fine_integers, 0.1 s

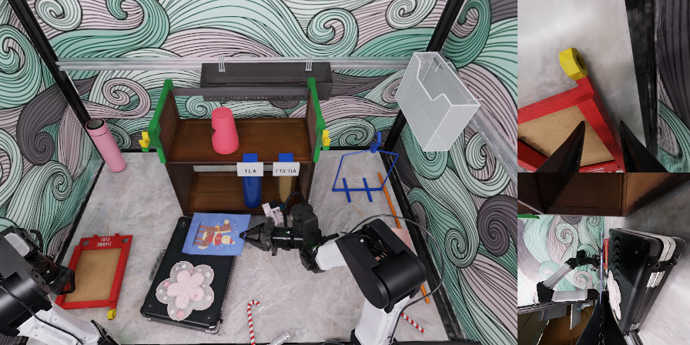R 285 -11 130, 17 96 -21, -3 -20 -98, 2. L 186 503 32, 1 1 -100, 31 95 2, 47. Camera -127 -54 880, 65 0 -76, -1 -100 -1
28498,-1084,13036,-17748,1473,-1257,175,18600,50331,3227,4996,30947,239,4691

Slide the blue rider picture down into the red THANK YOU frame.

28514,-1089,13043,-17740,1466,-1270,0,18592,50322,2717,5137,30938,185,4574
